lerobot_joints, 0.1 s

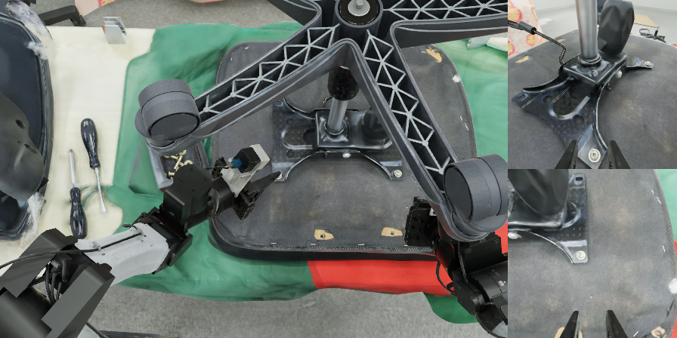R joints 21 59 41 -33 14 15, 283 -242 155, 66 1 -75, 2 -100 0, 24. L joints -33 98 33 49 20 5, 336 24 124, 57 -77 -28, -80 -60 0, 27. Camera 62 37 909, 33 2 -94, 7 -100 0
{"right_j1.pos": 21.3, "right_j2.pos": 59.3, "right_j3.pos": 41.3, "right_j4.pos": -32.7, "right_j5.pos": 13.7, "right_j6.pos": 15.4, "right_grip.pos": 26, "left_j1.pos": -33.1, "left_j2.pos": 98.3, "left_j3.pos": 32.8, "left_j4.pos": 48.6, "left_j5.pos": 19.6, "left_j6.pos": 5.4, "left_grip.pos": 28}

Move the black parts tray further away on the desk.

{"right_j1.pos": 21.3, "right_j2.pos": 59.3, "right_j3.pos": 41.3, "right_j4.pos": -32.7, "right_j5.pos": 13.7, "right_j6.pos": 15.4, "right_grip.pos": 25, "left_j1.pos": -30.6, "left_j2.pos": 90.9, "left_j3.pos": 31.9, "left_j4.pos": 32.7, "left_j5.pos": 11.8, "left_j6.pos": -0.5, "left_grip.pos": 35}
